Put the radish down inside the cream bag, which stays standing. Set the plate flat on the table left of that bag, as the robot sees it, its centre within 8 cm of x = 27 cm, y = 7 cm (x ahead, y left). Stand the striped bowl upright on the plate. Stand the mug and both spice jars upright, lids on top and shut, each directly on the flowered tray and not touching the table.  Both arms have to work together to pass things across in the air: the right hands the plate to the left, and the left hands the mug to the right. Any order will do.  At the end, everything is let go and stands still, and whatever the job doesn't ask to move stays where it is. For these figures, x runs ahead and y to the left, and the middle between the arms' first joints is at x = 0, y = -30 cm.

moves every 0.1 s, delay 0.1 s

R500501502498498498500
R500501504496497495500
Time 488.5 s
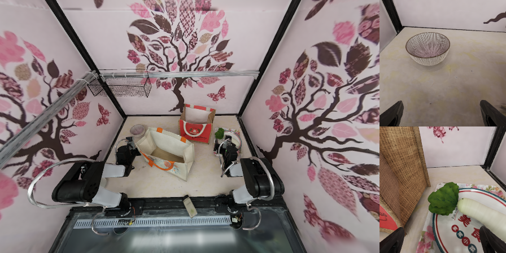C552 R564678358503531595600505495096 L406682354490539591599498511096

R501502508491494491500
R502499513489491488500
R503497514487488485500
R502501512483486484500
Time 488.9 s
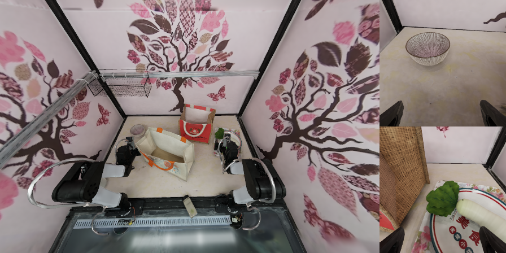C552 R564678361502537593600498499096 L406682354490539591599498511096

R501507507479484483500
R501508505477484483500
R502507501477483484492
R503505498476483485492
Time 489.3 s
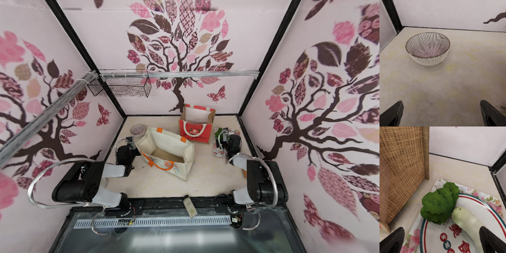C552 R566677366498551586598483513095 L406682354490539591599498511096

R505504495475483485491
R505503494474484486495
R506506492473484486493
R507511490471484487495
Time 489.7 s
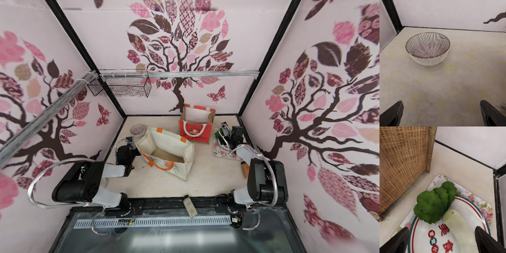C552 R569673370496565576592472529084 L406682354490539591599498511096

R509514488470485487493
R511514489470485488495
R513514490470486488494
R516513490470487487500
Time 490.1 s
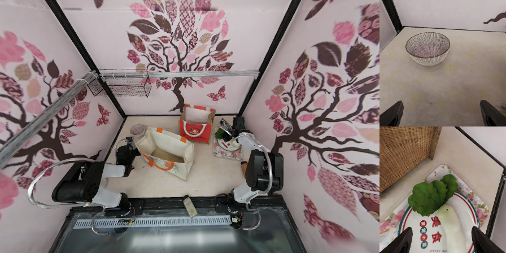C552 R572673372496581559583469547076 L406682354490539591599498511096

R517513489470487487500
R518513488470487486500
R519514487471487487500
R518515485472488488500
